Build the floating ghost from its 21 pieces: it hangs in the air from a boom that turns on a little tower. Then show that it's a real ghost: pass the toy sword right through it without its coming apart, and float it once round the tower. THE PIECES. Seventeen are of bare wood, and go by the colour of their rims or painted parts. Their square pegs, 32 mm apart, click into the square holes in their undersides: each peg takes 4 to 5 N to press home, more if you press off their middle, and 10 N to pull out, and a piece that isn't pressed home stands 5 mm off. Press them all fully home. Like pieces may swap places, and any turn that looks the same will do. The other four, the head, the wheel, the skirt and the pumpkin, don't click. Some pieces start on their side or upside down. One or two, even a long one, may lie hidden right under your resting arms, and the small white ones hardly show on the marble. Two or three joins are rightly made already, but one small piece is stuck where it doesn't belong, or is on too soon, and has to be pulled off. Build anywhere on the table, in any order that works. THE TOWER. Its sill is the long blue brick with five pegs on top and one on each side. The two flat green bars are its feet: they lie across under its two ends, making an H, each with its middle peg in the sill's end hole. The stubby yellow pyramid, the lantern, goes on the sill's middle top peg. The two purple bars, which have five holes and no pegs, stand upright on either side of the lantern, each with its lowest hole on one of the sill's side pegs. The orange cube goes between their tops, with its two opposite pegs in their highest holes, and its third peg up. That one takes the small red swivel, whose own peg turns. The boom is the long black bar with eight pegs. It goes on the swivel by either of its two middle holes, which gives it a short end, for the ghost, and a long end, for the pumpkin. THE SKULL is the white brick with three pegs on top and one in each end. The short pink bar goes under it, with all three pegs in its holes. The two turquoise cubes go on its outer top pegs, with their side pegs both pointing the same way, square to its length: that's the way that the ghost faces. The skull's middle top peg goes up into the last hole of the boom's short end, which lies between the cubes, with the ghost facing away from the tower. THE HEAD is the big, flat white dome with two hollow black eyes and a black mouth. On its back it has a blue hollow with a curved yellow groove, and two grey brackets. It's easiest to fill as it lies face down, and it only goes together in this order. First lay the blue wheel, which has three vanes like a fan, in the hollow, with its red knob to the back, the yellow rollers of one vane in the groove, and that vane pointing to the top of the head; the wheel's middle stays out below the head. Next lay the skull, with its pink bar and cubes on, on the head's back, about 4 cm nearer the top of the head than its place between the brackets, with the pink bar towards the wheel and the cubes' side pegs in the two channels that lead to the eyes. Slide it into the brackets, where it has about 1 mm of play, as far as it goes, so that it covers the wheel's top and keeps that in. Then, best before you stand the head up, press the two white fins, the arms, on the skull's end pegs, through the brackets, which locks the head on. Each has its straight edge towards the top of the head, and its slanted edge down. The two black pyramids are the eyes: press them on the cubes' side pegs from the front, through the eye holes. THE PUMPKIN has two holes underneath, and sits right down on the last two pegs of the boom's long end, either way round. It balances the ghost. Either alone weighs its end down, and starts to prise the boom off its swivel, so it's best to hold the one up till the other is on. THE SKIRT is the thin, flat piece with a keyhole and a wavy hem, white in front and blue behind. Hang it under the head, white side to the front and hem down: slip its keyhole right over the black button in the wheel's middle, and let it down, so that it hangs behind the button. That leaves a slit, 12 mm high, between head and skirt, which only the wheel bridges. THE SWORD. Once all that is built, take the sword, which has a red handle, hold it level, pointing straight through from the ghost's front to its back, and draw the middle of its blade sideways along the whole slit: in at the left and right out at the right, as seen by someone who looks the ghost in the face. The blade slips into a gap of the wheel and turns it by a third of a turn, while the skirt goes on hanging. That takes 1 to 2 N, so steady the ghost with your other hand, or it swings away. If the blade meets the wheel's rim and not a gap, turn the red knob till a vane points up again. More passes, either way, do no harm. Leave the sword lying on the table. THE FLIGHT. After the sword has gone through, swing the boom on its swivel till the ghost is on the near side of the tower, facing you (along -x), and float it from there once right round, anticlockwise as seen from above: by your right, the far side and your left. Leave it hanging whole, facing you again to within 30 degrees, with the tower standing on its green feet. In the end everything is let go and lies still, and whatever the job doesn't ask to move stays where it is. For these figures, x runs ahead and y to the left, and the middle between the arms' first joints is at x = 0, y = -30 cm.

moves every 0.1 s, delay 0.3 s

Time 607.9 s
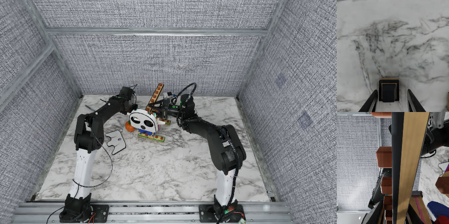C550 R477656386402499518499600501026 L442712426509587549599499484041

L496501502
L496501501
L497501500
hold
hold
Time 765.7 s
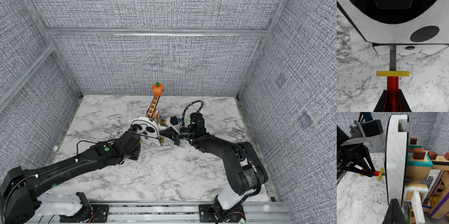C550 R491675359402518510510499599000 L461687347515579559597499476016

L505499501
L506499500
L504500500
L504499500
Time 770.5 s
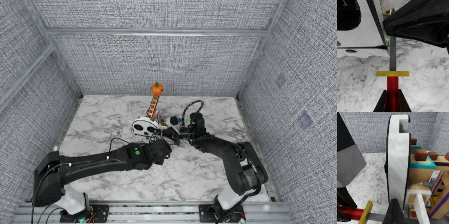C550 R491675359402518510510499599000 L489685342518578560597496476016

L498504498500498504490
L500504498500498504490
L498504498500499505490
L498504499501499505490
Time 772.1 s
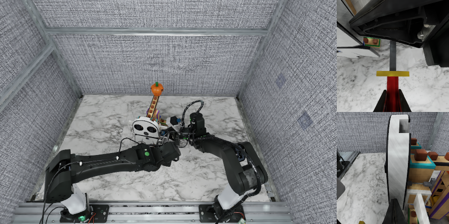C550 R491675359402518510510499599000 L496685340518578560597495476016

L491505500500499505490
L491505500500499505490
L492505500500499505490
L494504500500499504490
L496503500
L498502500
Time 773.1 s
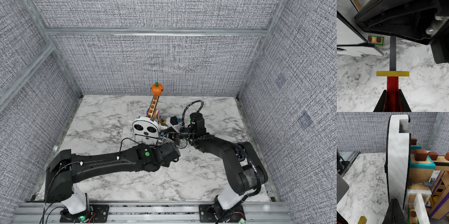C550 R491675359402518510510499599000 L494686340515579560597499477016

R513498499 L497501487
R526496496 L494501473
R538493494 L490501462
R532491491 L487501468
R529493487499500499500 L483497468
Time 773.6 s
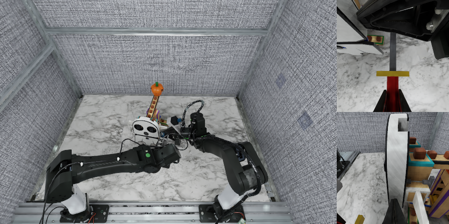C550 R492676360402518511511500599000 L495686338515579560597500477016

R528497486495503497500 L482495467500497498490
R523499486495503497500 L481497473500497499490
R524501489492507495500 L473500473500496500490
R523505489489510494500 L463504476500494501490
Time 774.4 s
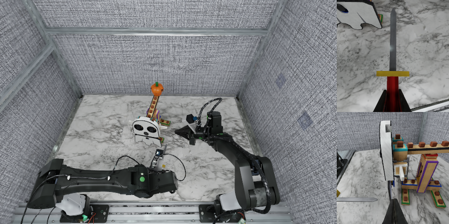C550 R510671359405523520522504598000 L489687317515579559597499477016

R517510495490511494500 L457508497501492502490
R517510494490512494500 L458508499500492502490
R518510495490513494500 L456510502500490502490
R522508495489515493500 L447515502500489503490
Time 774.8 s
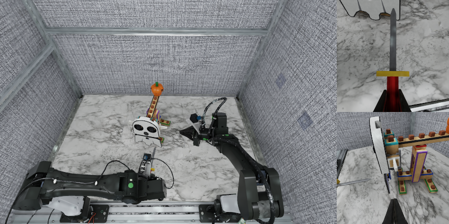C550 R516671359409530529533509594000 L477689314511579560599498484016

R518509495490512494500 L456512502501491503490
R518510495489512494500 L455512506501490503490
R519509496489513494500 L454514509501489503490
R523505496490515494500 L447517511500487503490
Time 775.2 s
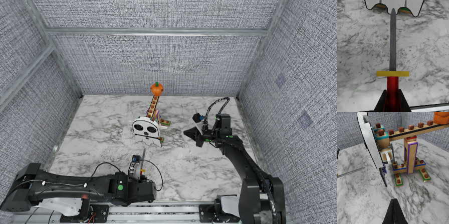C550 R520672359415537537544512589000 L467692313507579560600497492016

R518501497493512495500 L457514508500490503490
R518500498493512494500 L460514511500490503490
R519501498492513494500 L459516514500490504490
R523501498491515493500 L453520518500488504490
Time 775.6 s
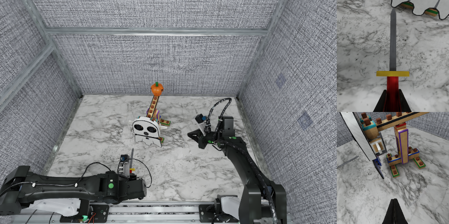C550 R525674358422545542555518582000 L455695316501579561600496504016

R519500497493512495500 L464516512500492504490
R519500497493513494500 L469516515500493504490
R521502497492514494500 L471518521499493504490
R524501497492515493500 L465521527499490504490
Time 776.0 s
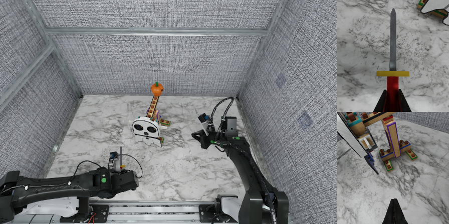C550 R530675358429553547564520574000 L443699321492579560598497518016

R519500498494512494500 L476517518499495503490
R521500497493514494500 L485516519498497501490
R524501496492516493500 L488518525498496500490
R525500496493516493500 L487519525497495501490
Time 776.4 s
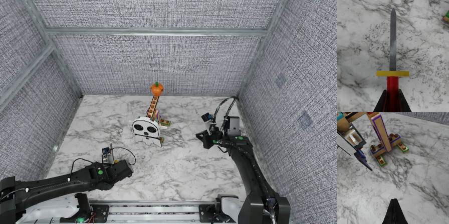C550 R536675357438560551574521564000 L433703329481578559595499532016

R529499496492518491500 L492522523497497501490
R532501496490520490500 L500521522497499499490
R537501495489523488500 L502524516498499498490
R539503495488525488500 L504525511498501497490
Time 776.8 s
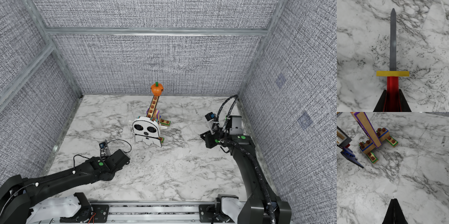C550 R541676357449567554582520553000 L427706338474578557591500541016

R540504494487525488500 L506521505499502497490
R537505493488523488500 L503520500498502497490
R532506494490519490500 L501517496498502498490
R527506493491516491500 L500513495498502498490
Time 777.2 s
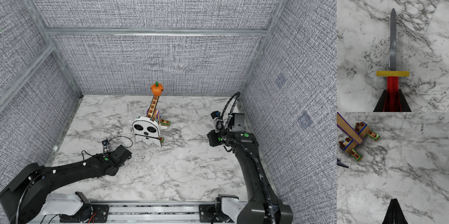C550 R550675357467577555593515534000 L427712343472578556590501544016

R524504494493514492500 L499511494497502499490
R521502496494513493500 L499510494497502499490
R519501496495511494500 L498510493496502500490
R518500497496510495500 L498510493496502500490
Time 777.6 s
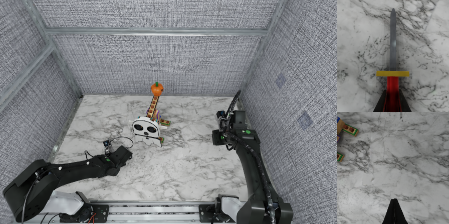C550 R558676356484584552598508517000 L428715344473577557590499544016

R514500497497508496500 L497510492496502500490
R513500497497508496500 L497509492496502500490
R513500497497508495500 L497509492496502500490
R512499497498507496500 L497509492496502500490
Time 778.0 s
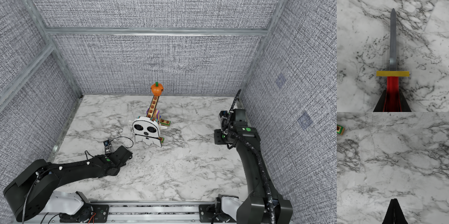C550 R562677356492587549600504508000 L428715345473577558590499544016

R509499497498505497500 L497509492496502500490
R506499497499503498500 L497509492496502500490
R505499498499503498500 L498508494496502500490
R505499498500503498500 L499504496
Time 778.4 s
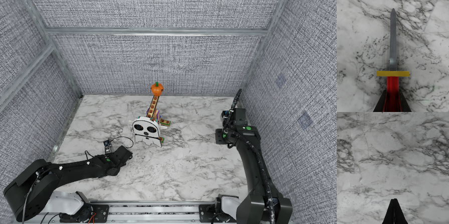C550 R564677355497588547600501503000 L428715345473577557590499544016

R505499498 L500502499
R504499499
R504499499
R504499499
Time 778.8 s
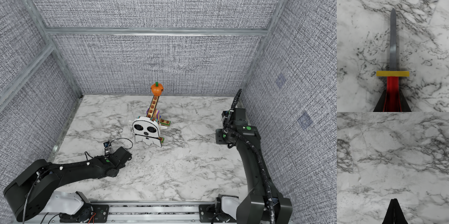C550 R565677355498588547600501502000 L428717343474579555591501542016

R504499499
R503499499
R503499499
R503498499
R503498499
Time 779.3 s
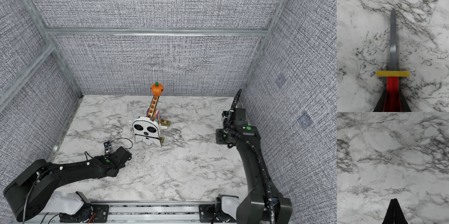C550 R565677355499588547600500502000 L428717343474579555591501542016

R502498499
R502499499
R502499499
R502499499
R502499499
R502499499
R502499499
R501499499
R501499499
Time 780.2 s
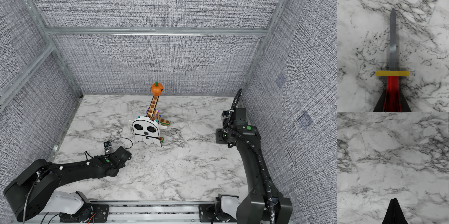C550 R566677355500588547600500501000 L428717343474579555591500542016

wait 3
R497490499 L500500499500500500515
R494481500501499498500 L500500499500500500515
R488468501502499496500 L500500499500500500513
R484462501503499495500
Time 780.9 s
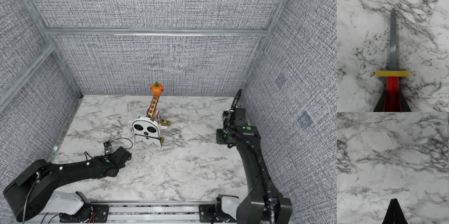C550 R566677355501588547600499500000 L428717343474579555591500542016

R483462500502500495500
R484465499501502494500
R484468498500503493500
R483469498501503492500
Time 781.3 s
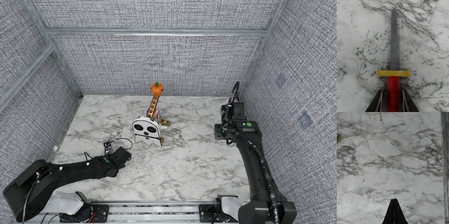C550 R561666357502586552600496503000 L428717343474579555591500542030

R491480498500504494500
R491480499501505493500 L502497498
R488478500502505493500 L503494496
R482470502505504492500 L503492496
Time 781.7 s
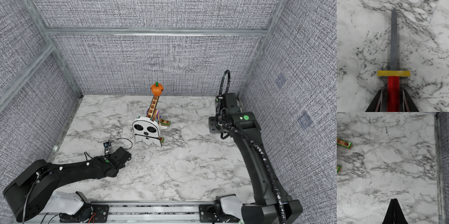C550 R554653358506583556599490504000 L428717343474579555591500542030

R488477502505504494500 L503492498
R490478502506505493500 L504486495
R487478503506505493500 L506479491
R479471505509505492500 L507472488501499499500
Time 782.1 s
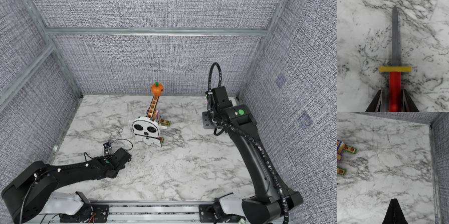C550 R547643358510579560599485504000 L428717341474580554591501541030

R486478504508504494500 L504476493
R481474505512506494500 L496471481500498501500
R474467507515507493500 L490466467498499503500
R465464510519506495500 L487460462497500502500
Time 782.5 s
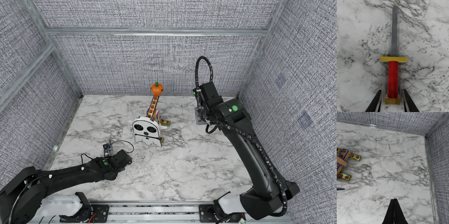C550 R539635359513574566598481502000 L430712337477581555592500540030

R469470511519507496500 L482461464496499503500
R477476509518508497500 L477467465494498505500
R486479510515508499500 L480479473494498506500
R482479511517506501500 L482476474494500503500
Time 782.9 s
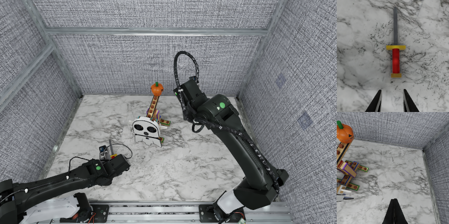C550 R527625360515563576597478500000 L430702328481582555593497537030

R477480511518506503500 L484471474495501500500
R470480511519505504500 L486464473495502498500
R462484513521504506500 L489459478496504494500
R459486515523505508500 L490457484497504493500
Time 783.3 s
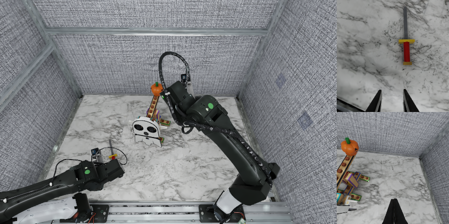C550 R521620362518552583597477493000 L426695320480584551593501536030

R468489513520505507500 L492467489497504494500
R466491512519505509500 L485469496497506499500
R463492512519504510500 L477471501497509502500
R465497511516504508500 L479473503498510503500
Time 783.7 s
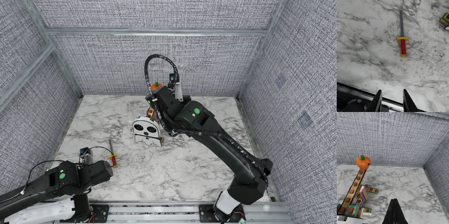C550 R509617364515538591598484490000 L424681314492585552594490531030

R462504511512503506500 L480479505496514505500
R460507511510503505500 L481486507493518508500
R459510510508503504500 L478489511493518508500
R458516509506503502500 L488489523496522505500
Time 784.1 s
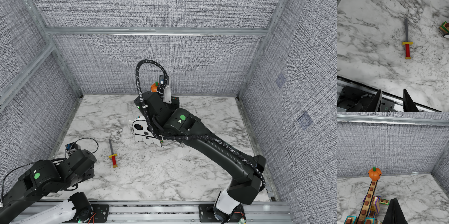C550 R499615366513525596599494488000 L416673314492586550594490533030

R459519508504503501500 L496490536499526503500
R460517507504503502500 L499491546501526502500
R473508504504503503500 L503489542504521500500
R476511504504503504500 L503488545508518500500
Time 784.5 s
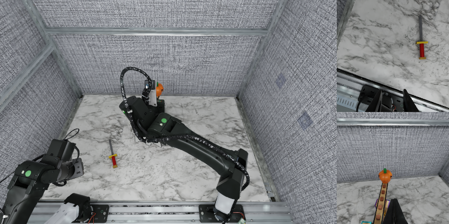C550 R486621369513521597599497487000 L406673315488591540595500530030

R475516504503503504500 L502488548510514499500
R469522505503503503500 L499489554510512499500
R473520504503502502500 L499489546510508500500
R475524503502502501500 L500489543511507500500
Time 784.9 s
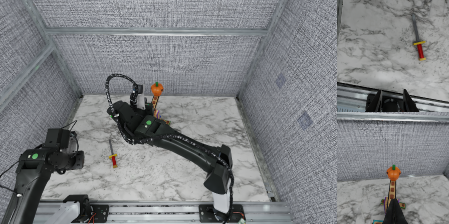C550 R476627371513520597599497487000 L405674324494593537599501514030

R476524503503503502500 L500489541511506500500
R472528504503503503500 L500489542511505500500
R476524503503502502500 L499489536510504500500
R477526502502502502500 L499490536510503500500
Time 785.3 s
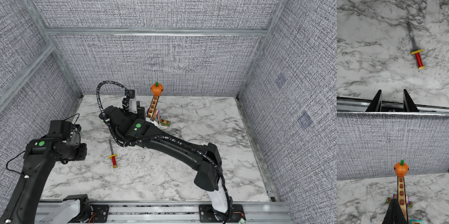C550 R468634372513520597599497487000 L405676333497593538600500507030

R479526502503502503500 L499489537510503500500
R478529503503503503500 L499490538510503500500
R479533502503503502500 L499491540509503500500
R482531501502502501500 L500490539510503500500
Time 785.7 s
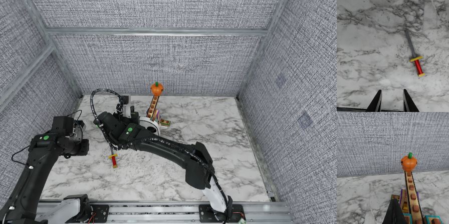C550 R460643374513520597599497487000 L405678340498592539600500504030

R486524500503502502500 L500488537510503500500
R491515500503502502500 L500487531510503499500
R493515499503502501500 L500486526509502499500
R494519499502503500500 L500485523509502500500
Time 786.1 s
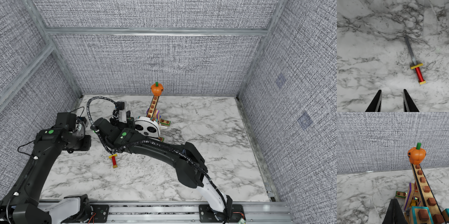C550 R454653375513520597599498487000 L404680347499592539600500502030

R494522499501502498500 L500486521508501500500
R494524499501502497500 L499486520508501500500
R495521498501502498500 L499487520508501500500
R496518498 L500487519508501500500
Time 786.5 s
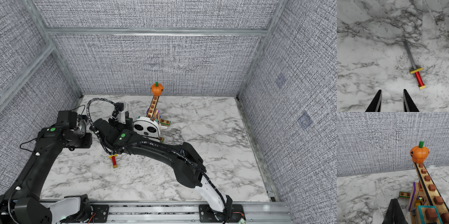C550 R453654375513519597599501486000 L404680350500591541600500501030

R496519498501502498500 L500487519508501500500
R496521498501502497500 L500487518507501500500
R497519498501502497500 L500487517507501500500
R498517497500502497500 L500487516507501500500
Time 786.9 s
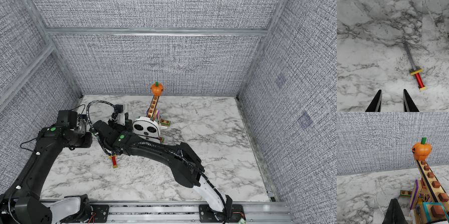C550 R451657376513519597599502486000 L404680350500591542600500501030

R499515497500502497500 L500487516507501500500
R499514497500502497500 L500487516507501500500
R499512497501502497500 L500487516507501500500
R499512497500502496500 L500487516507501500500
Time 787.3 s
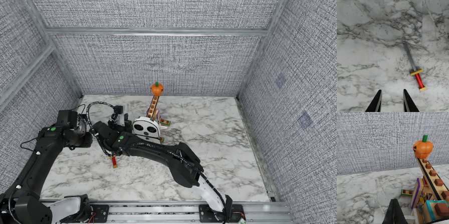C550 R451659376513518597599502486000 L404680351500591542600500501030

R499512497500502496500 L500487516507501500500
R499512497500502496500 L500488515506501500500
R499510497501502497500 L500492510504501500500
R500508497501502497500 L500497505
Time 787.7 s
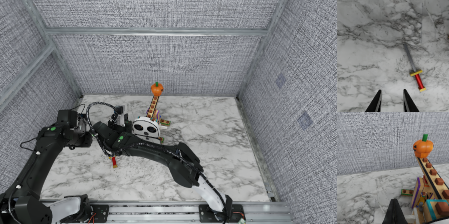C550 R451659376513519597599502486000 L404679352500590543600500501030

R500507497 L500499502
R500506498
R500506499
R500506499
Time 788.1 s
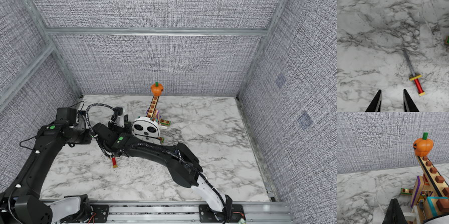C550 R450661375514519597599501486000 L404677354500589546600500500030

R500506499
R500506499
R500506499
R500505499
R500504499
R500502499
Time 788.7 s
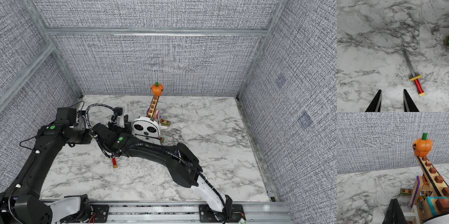C550 R451661375515518597599501485000 L404677355500588547600500500030

hold
hold
hold
hold
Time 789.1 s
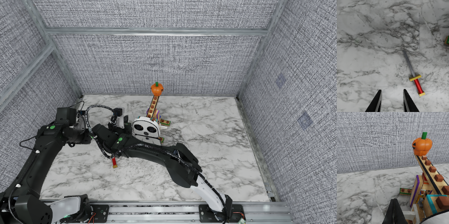C550 R451662375516518597599500484000 L404677355500588547600500500030

hold
R500502500
R501502498498497499500
R503503497496494499500
R506501493491488500500
R507491490488482502500
R511476488487480506500
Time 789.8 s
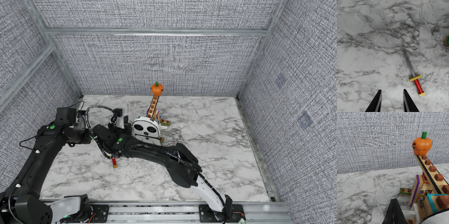C550 R451664375516518597599499484000 L404677355500588547600500500030

R512469486487479508500
R516475484489483508500
R521485482491486505500
R526492482494491504500
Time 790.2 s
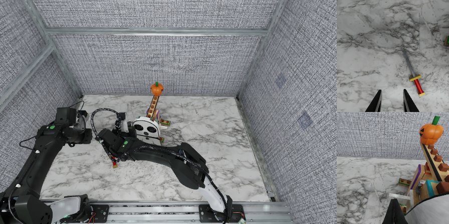C550 R453668371503529596600493499000 L404677355500588547600500500030

R530491482497494504500
R533486486499497505500
R535482489500499506500
R536481492501501507500
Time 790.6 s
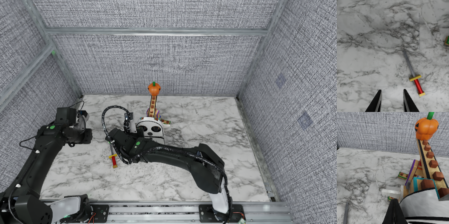C550 R461667365493538592599494510000 L404677355500588547600500500030

R539483495501502507500
R541485499501504506500
R542486501501506506500
R541486505501507506500
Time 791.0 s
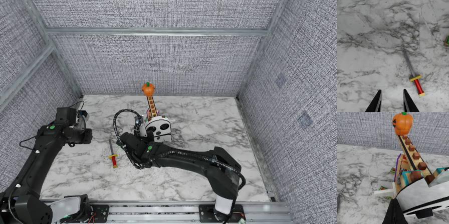C550 R473667360493539592599494510000 L404677355500588547600500500030

R542488507501508506500
R543489511501510505500
R544489513501512505500
R542490516501512504500
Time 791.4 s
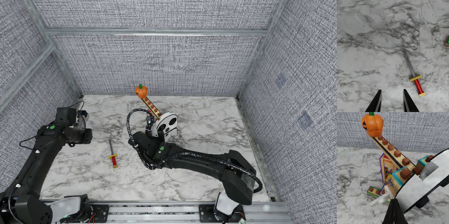C550 R485666361498539592600495504000 L404677355500588547600500500030

R542491518501513503500
R541492521501513502500
R539492523501513502500
R527492515501509502500
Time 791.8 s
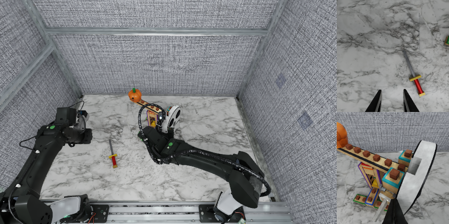C550 R496665366507538592600497493000 L404677355500588547600500500030

R521492515501508502500
R517492516501508502500
R516492519501508502500
R513491515501506502500
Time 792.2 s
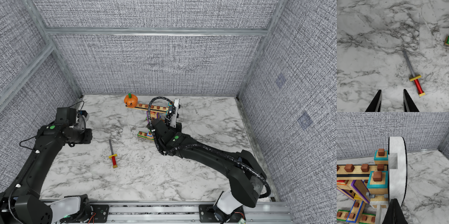C550 R507665373519538591598497480000 L404677355500588547600500500030

R510490513501505503500
R508489512501504503500
R507490513501504503500
R508491512501504502500
